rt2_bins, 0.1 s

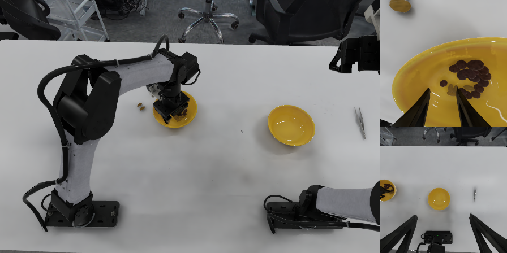R 276 -356 322, 47 1 -88, 0 -100 -1, 92. L 315 71 25, -6 5 -100, 70 -71 -7, 44. Camera -81 2 715, 46 1 -89, 1 -100 -1

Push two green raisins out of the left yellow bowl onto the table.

0 128 128 128 128 128 128 0 128 128 128 128 128 129 74
